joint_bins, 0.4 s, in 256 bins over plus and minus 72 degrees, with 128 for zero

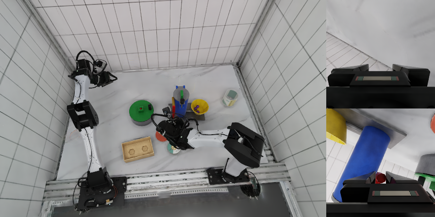R joints 59 95 47 0 54 16, 304 -60 109, 89 -7 -44, -12 92 -38, 21. L joints 10 155 149 -59 45 -1, 602 291 93, 42 -65 -63, 16 74 -65, 47. Camera -121 13 933, 50 -2 -86, -7 -100 -2

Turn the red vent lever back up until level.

126 123 127 113 138 111 55 128 128 128 128 128 128 126
